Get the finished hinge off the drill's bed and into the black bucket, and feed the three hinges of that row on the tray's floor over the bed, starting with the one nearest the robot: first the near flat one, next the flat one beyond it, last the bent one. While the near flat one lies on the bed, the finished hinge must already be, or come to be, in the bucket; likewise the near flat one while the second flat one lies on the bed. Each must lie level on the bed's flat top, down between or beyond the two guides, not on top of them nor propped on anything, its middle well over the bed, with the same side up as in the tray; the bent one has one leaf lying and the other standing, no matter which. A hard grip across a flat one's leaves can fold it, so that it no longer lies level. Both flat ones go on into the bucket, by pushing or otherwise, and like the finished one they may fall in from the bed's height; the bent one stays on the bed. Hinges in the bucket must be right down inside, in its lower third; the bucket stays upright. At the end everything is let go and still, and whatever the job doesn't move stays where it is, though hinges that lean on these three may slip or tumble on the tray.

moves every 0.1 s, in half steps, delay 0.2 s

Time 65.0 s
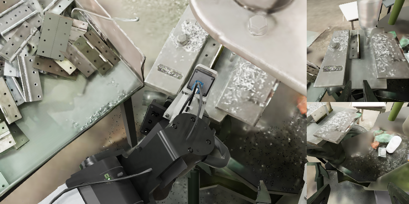C568 R554653275510556582599498489092 L517647311537547580589507455019

hold
hold
hold
hold
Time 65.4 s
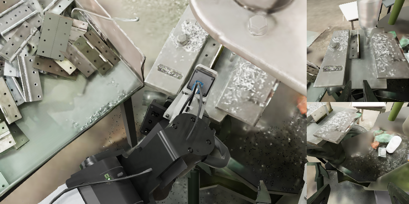C568 R554653275510556582599498489092 L517647311537547580589507455019

hold
hold
hold
hold
